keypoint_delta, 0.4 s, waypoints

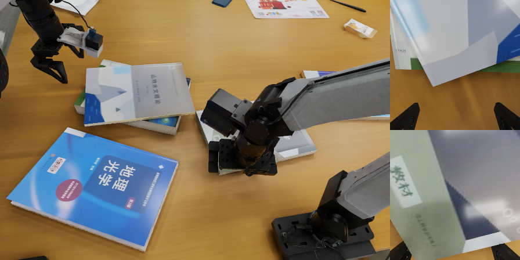R 148 551 310, 3 99 17, 100 -2 -2, 95. L -270 491 550, 20 98 0, -19 4 -98, 95. Camera 567, 8 80 60, 100 -9 0

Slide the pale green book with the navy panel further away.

R489493564496493525496500517 L501501500498499500498500500
